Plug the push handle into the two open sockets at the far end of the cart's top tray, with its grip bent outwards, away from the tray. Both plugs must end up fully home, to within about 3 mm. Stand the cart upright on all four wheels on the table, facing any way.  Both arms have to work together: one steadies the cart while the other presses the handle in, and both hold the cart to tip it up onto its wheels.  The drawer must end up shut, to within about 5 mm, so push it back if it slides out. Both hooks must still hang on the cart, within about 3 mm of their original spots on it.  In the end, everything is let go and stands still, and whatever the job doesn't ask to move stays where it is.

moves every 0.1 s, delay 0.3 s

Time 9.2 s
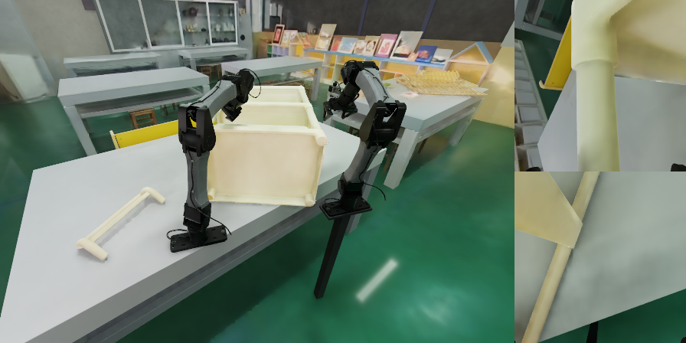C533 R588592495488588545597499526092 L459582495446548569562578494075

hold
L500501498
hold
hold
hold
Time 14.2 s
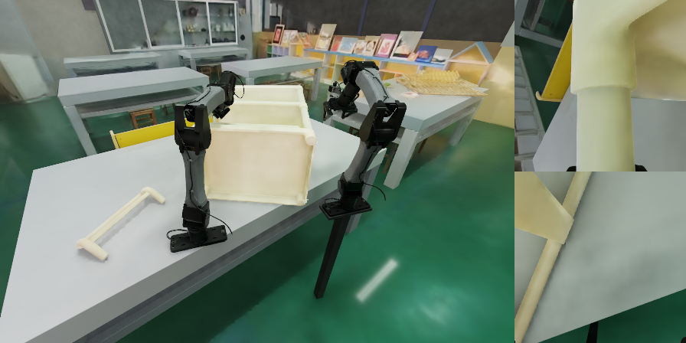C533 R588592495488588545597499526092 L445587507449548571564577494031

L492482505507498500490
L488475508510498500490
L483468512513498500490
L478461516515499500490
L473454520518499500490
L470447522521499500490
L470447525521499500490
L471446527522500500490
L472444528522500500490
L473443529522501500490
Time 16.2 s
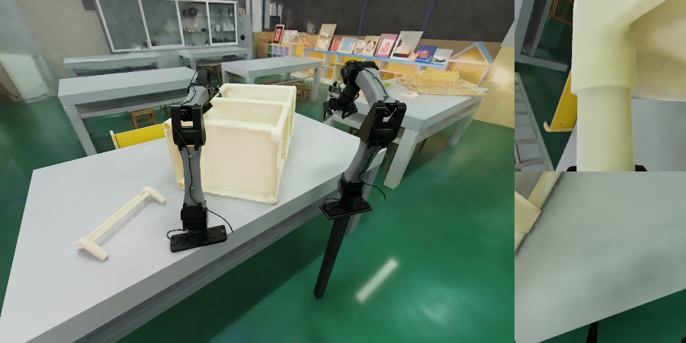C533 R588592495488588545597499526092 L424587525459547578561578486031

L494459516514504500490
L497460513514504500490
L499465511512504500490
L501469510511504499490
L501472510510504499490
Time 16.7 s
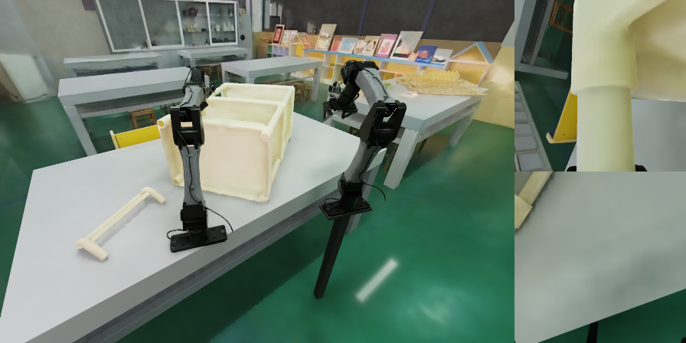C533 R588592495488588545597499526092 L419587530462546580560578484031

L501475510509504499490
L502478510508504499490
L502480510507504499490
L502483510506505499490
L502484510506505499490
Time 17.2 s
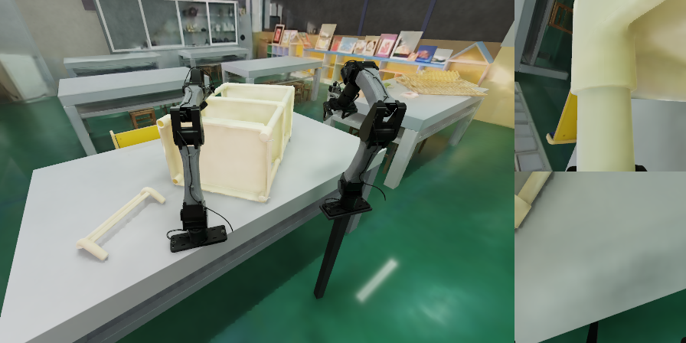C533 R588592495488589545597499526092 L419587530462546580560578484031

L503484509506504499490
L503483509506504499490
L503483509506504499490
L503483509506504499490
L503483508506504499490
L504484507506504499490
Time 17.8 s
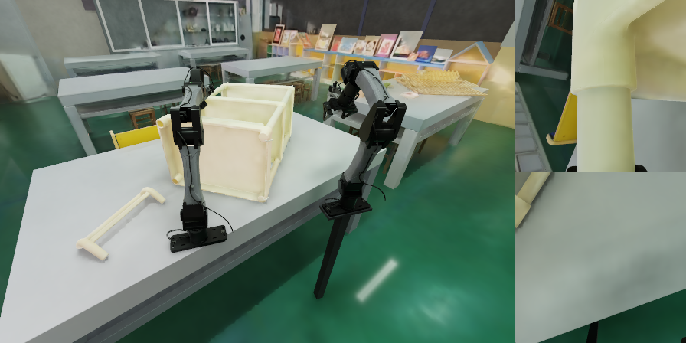C533 R588592495488589545597499526092 L418587530462547580560578483031

L504484506506504499490
L504484506506504499490
L505484506506504499490
L506484505506503499490
L506485504506503499490
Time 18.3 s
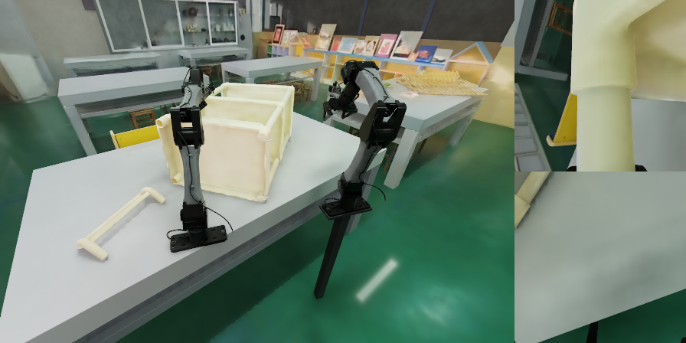C533 R588592495488589545597499526092 L418587531463547580560578483031

L506485503506502499490
L507485503506502499490
R498499515504497500500 L505490501504501499532
R495497530508494499500 L503494500502500500532
R494496536510493499500 L501497498501500500527
R492494544514491499500 L500512483492497501509
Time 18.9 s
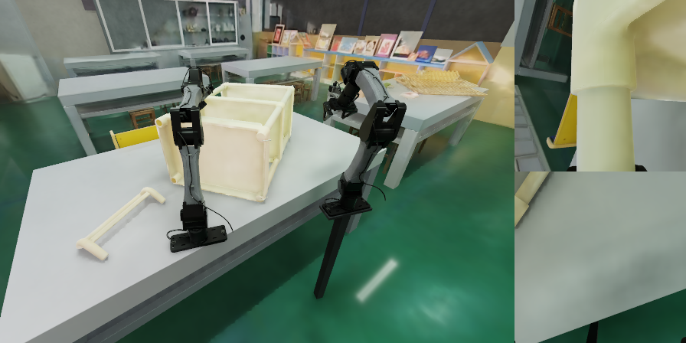C533 R588592495488588545597499526092 L417587532463546581560578482033

R489491547516489499500 L500514473489495501508
R487490550517488499500 L501514465486494501500
R486491552517487499500 L500509455484493501500
R485491553519487499500 L498510449482492501500
R486489550519487499500 L498516448479493500500
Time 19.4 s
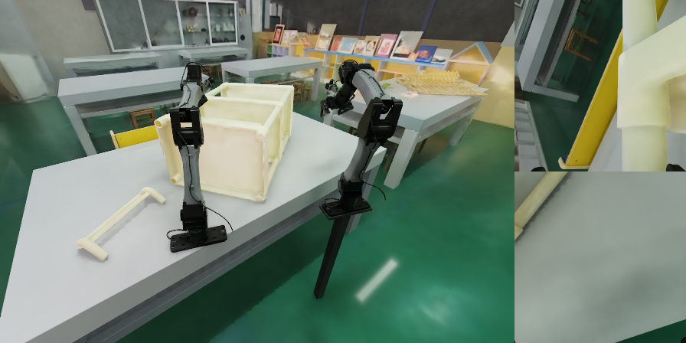C533 R587592505487584552595495531092 L419578535468536588560579490069

R485489549519487499495 L494519445478492500500
R484488549519486498495 L489520443477492500500
R484489547518487498500 L485521442477491500500
R483489545519486498500 L483522440477492500500
R483489545519486498500 L477525437476491500500
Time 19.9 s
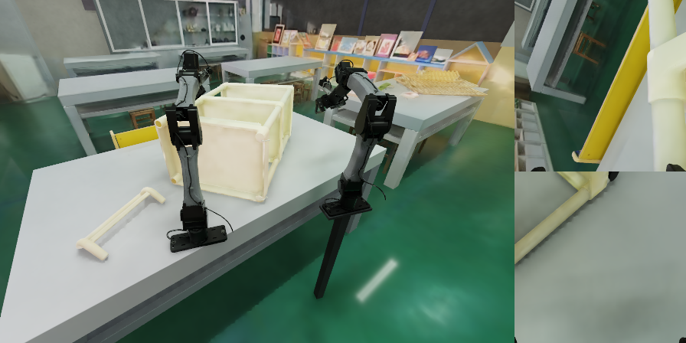C533 R584591522482575564590487541090 L420564525467532589560580493069

R484489543519487498500 L477529438476491499500
R483489542519487498500 L479533437475492498500
R483489540520486498500 L482536437474493498500
R483489538520486498500 L483541438473494498500
R483489537520486498500 L484545437473494497500
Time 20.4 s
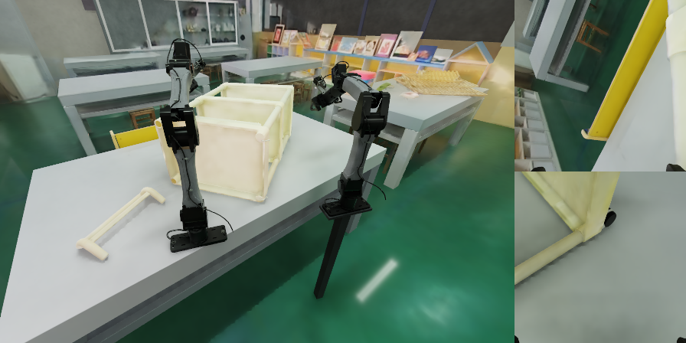C533 R580590538475564573584477549088 L415555510463534587560580494069

R483489536520486497500 L485549437472494496500
R487490526516489498500 L490555451472495496500
R488490524515490498500 L491557454472495495500
R487490524516489498495 L491562452471495494500
R489492520514491499495 L492563458471494494500
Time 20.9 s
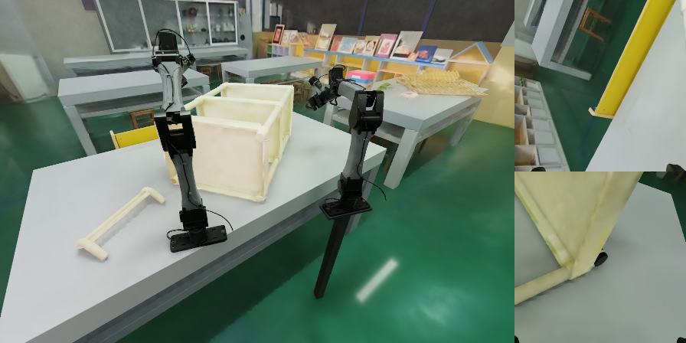C533 R575589551466550579575464555088 L408548491460536584559580494069

R489494522515490499500 L492560450472494494500
R489493522515490499500 L493557448473494494500
R490493518513492499500 L493558454474494494500
R489494518514491498500 L494559450473494493500
R489493519516490498500 L495564448472494492500
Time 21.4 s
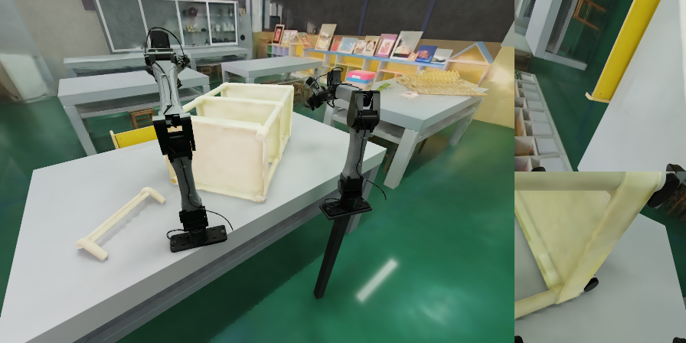C533 R572589557460542582569456557083 L406549483459540582560580491069

R491493515514491498500 L495565454472494492500
R490496516514491498500 L496565452472494491500
R490496515515490498500 L496568451471495490500
R492495512513491499500 L497568457472495490500
R492497513514490499500 L497572453471494490500
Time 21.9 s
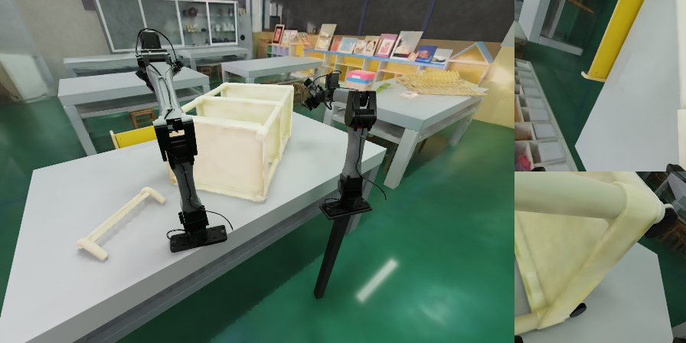C533 R568588564453531582563446556083 L402552470455545577560579489069

R495497509511493499500 L502566462473496490500
R496497511512492499500 L499568456473494489500
R495497512514491498495 L498572454472494489500
R497498510512493498495 L500569458473494489500
R496497510514492498500 L500573456472494488500
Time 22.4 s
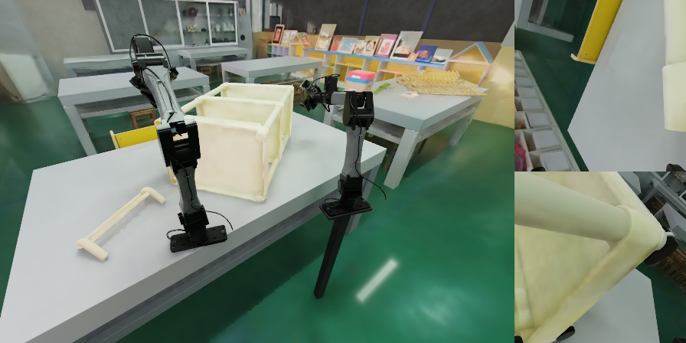C533 R565588567446522581557439555083 L398558461454551573562577485070

R497493506512494499500 L503564463475496488500
R497493508514493499500 L501570459474495488500
R497496509515491498500 L501573456473494487500
R498498507512493498500 L503569460474495487500
R498497507514492498500 L501570458474494487500
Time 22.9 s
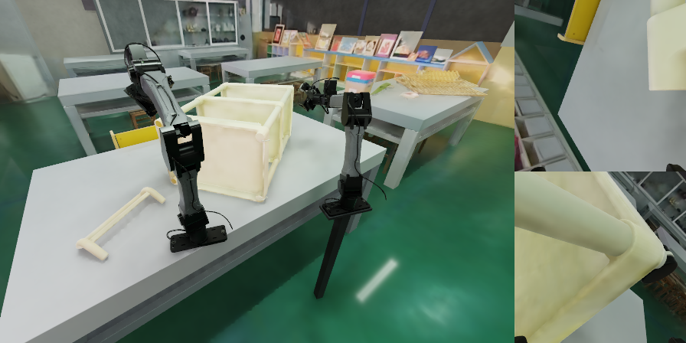C533 R563588570440514579552432552079 L394565454452557566564575482070

R499491504512494499500 L506563465477496488500
R498490505514493499500 L505568461476495487500
R499491505516492498500 L503569458476494487500
R499492505514493498500 L504563461477494488500
R500490505515493498500 L503566459477494487500
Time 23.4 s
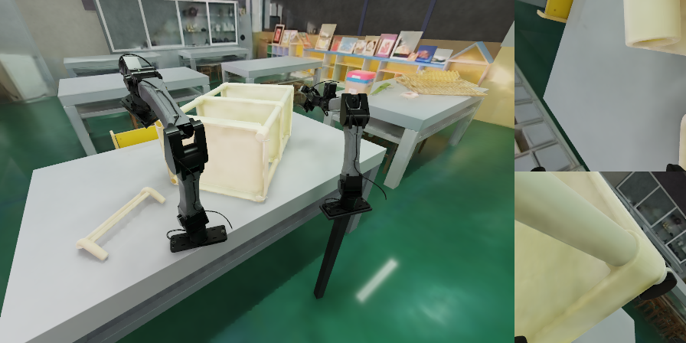C533 R562589572434507575548426548079 L390574447451564559567571477070

R500486504517492498500 L503567459477494487500
R500484503516493498500 L506563461478494487500
R500485502517493498500 L507564460477495486500
R500486501518492497500 L506566456477494486500
R500487501516494498500 L508563458478494486500
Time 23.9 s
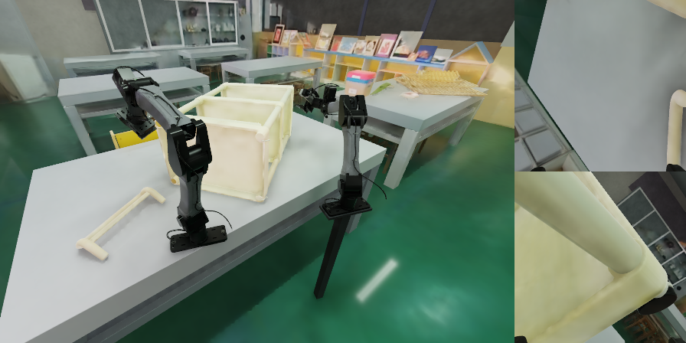C533 R561590573429500571544422544079 L386583441450569552569568476070

R501489501516494497500 L511564458478494486500
R501490500517493497495 L511564456478494486500
R502490500514494497495 L513559457479494486500
R502492499515494497500 L512563453477493485500
R502492498516494496500 L513563453477493485500
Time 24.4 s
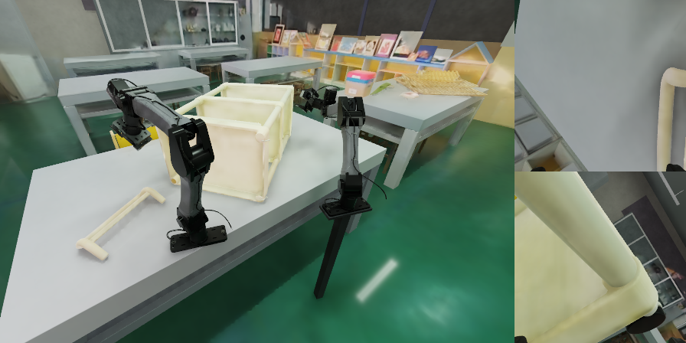C533 R560589574424492565540415535079 L382592435450574544572564473070

R502492499514495497500 L516560456478494485500
R502495499515494496500 L517563453477493484500
R502496498516494496500 L516565449477493484500
R502497499514495497500 L518561452478493484500
R502499498513495496500 L520561452478493483500
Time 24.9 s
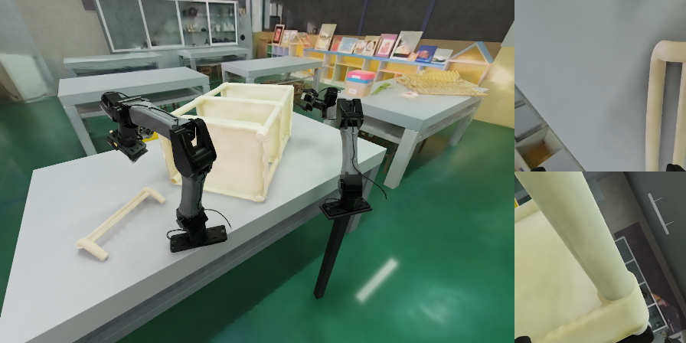C533 R560588573419485557535410526074 L377602428450578536575561473070

R500499497515494496500 L521562452478493483500
R501497498512496496500 L523560455479493483500
R501500499513496496500 L525564452478493482500
R502500500509497497500 L527554460480495483500
R502501500511497497500 L527558456479494482500
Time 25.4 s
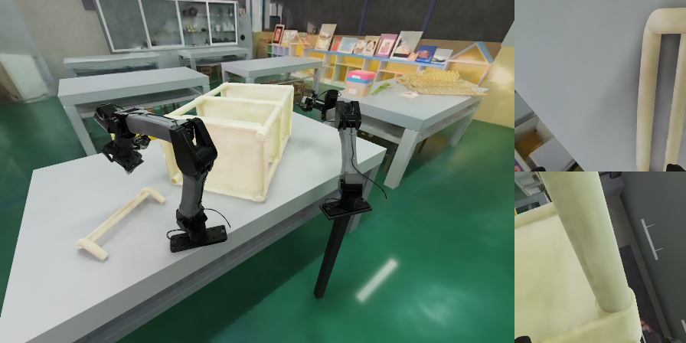C533 R559588572414480547530405513074 L373611420449582528577557473070

R502503501508498497500 L529553461480495482500
R499502502508498497500 L529558460481495481500
R496502504507499498500 L530560462481495481500
R497501504505499499500 L531556465482495480500
R496503504504499499500 L532555467482495480500
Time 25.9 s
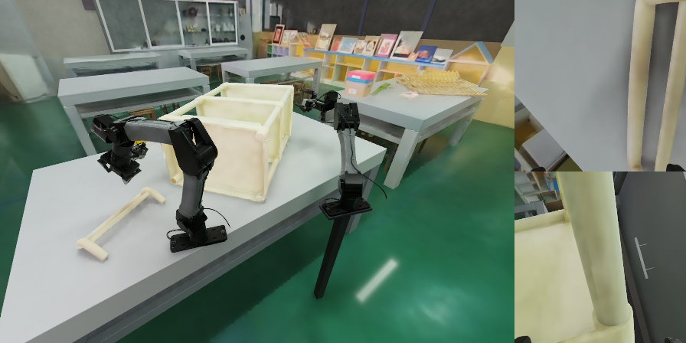C533 R558588570411478541526404504074 L371617415449583522578556472070

R496503505503499499500 L531554467482495480500
R494503505503499499500 L532557465482495480500
R495503504 L535555466482495479500
R494504504502499499500 L535552467483496479500
R493504504 L535552468483496479500
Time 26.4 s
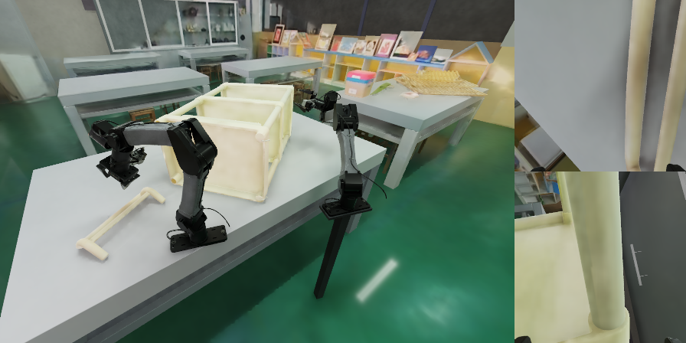C533 R557587571410477538524403499074 L369622413448583520578556473070

R493504505502499499500 L536554468483496479500
R494505505 L538554469483496478500
R494505505 L538553469483496478500
R495506505500500499500 L537552468483495479500
R496506505 L538551469483495478500
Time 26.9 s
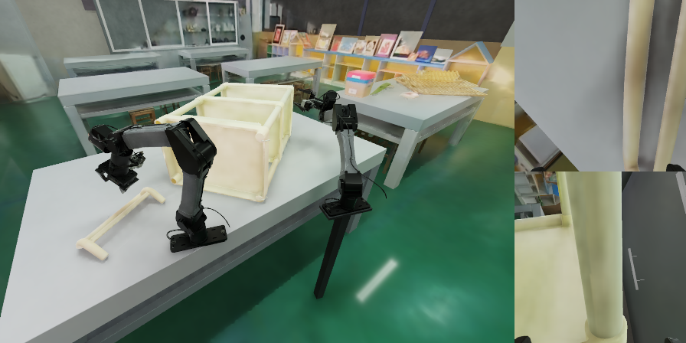C533 R556587571410477537523403496074 L368624411448583519578556472070

R496506505 L539549469483495478500
R497506506 L539547470483496479500
R497506506 L540546470484496479500
R497506506 L540546470484496479500
R498506505 L540546469484496479500
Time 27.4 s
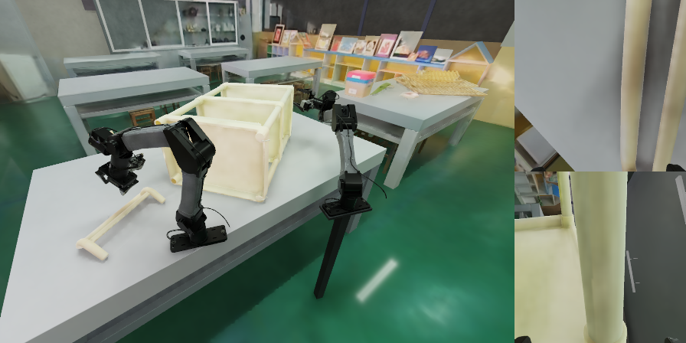C533 R555587570410477536522403493074 L367627411448584518579555472070

R499506504 L539541471485496480500
R500503502 L535532475487497482500
L531523481490498484500
L526516486492499487500
R500498500 L523512490495499489500
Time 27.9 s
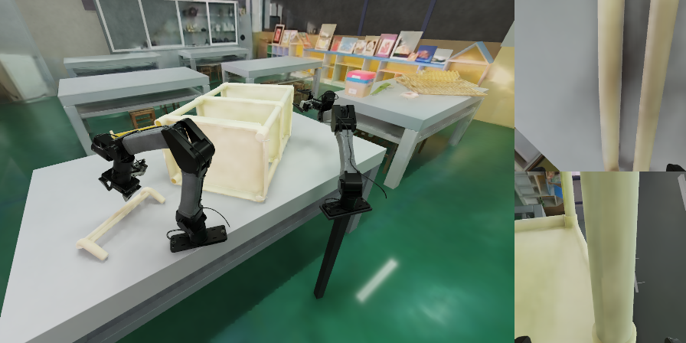C533 R554589572409478536522403495074 L370633408453587512583548471070

R501498500 L519509493496500491500
L515507495498500493500
L511504497499500495500
L507502499499500497500
L504501500
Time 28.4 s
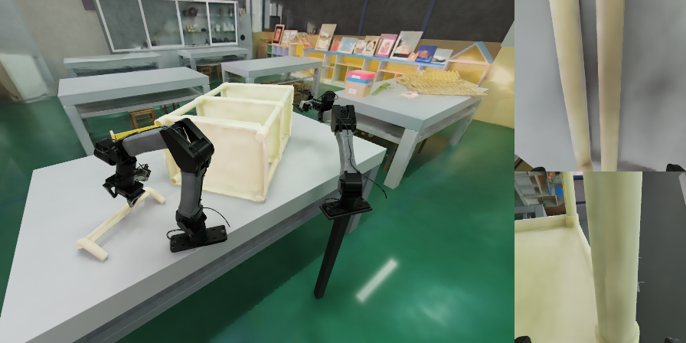C533 R554589572409478536522403496074 L375637404461592505587539469070

hold
hold
L499499501
L499499501
hold
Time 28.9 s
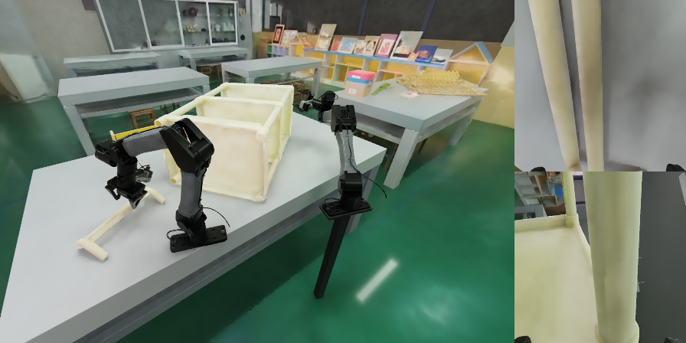C533 R554589572409478536522403496074 L377638403464593504588535469070

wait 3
R493494504 L488508504502499502500
R486489507 L476516509503499503500
R485491508499501500500 L474517510503500504500
R482499509497501500500 L472522510503500505500
R482507511495501500500 L473522509504500506500
R487507511495502500500 L476519508503500505500
R488507510496501500500 L479519506503500504500
R490508509496501500500 L482516506503500504500
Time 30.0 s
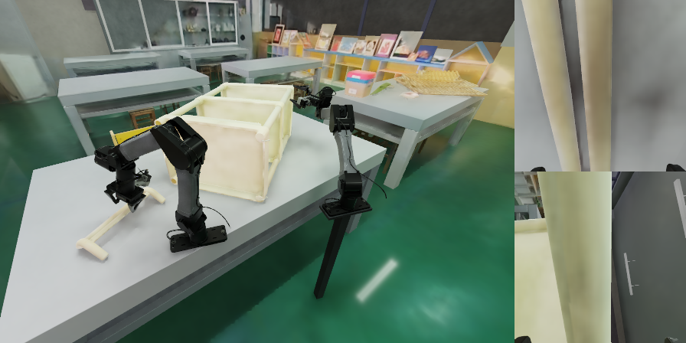C533 R550583573409476535522403492074 L373645405465593504588535469070

R490507509497501500500 L484515504503500503500
R491508507497501500500 L486514504502500502500
R492507506 L489511504502501502500
R493507505 L492510503
R493506505498500500500 L494510502502501501500
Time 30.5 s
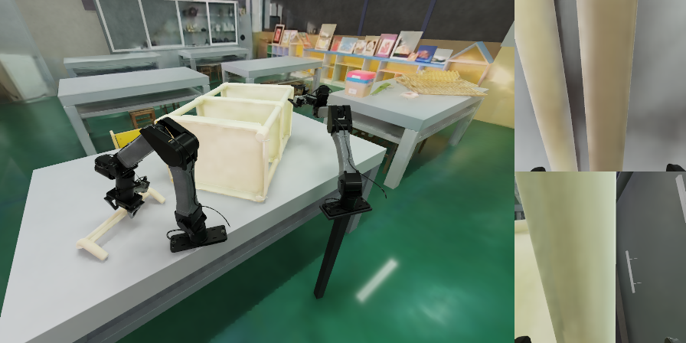C533 R546582575410477536522403493074 L369653405464593503589535470070

R493506504 L495510502
R493506504499499499500 L494510502502501500500
R493507503 L495509503
R495507503498499499484 L494506503502501500488
R496509503498499500484 L495504504502501501488
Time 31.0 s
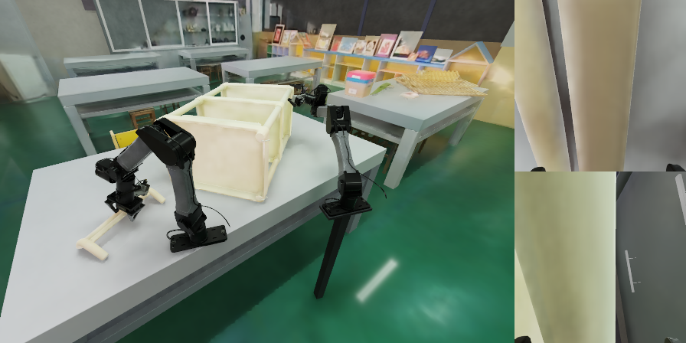C533 R543581575410476536523403493074 L369657405464593503589535470070

R497509502498499500491 L495503504502501501493
R497509502 L495502504
R497508501 L495502504
R497506501 L495502504
R498505501498500500490 L496502503502501501460
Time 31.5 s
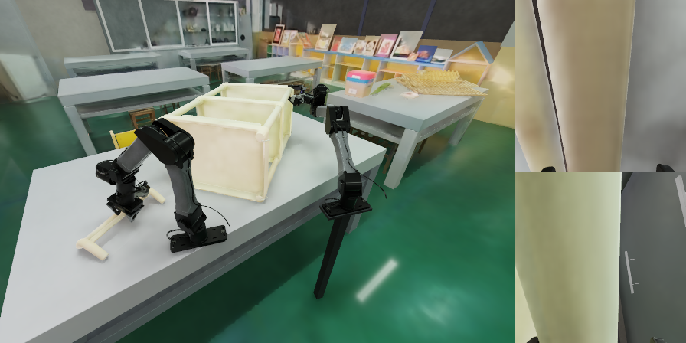C533 R543581576410476536522403492059 L369658405465594503589534470058

R499503500498500500490 L497501503502501500460
R500502500499500500494 L498500502501501500462
R500502500 L500500501501501499481
R500502500 L500501501501501499483
R500502500 L500500501501501499483
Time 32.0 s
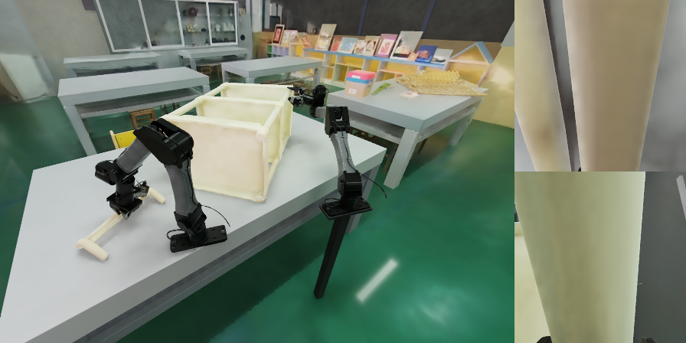C533 R542583576410477536522403493049 L368659406464593504589536470018

R500502500 L500500501501501499483
hold
L501500502
L501500502
L501500502
